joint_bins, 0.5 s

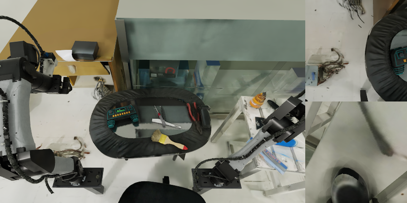R joints -52 122 118 -83 0 98, 260 -646 152, 5 -5 -100, -50 86 -7, 37. L joints 13 77 99 -85 6 12, 271 355 312, 46 -1 -89, -1 -100 0, 93. Camera -163 -11 872, 56 -1 -83, 0 -100 1

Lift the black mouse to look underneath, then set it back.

133 143 177 102 127 133 89 128 128 128 128 128 128 255
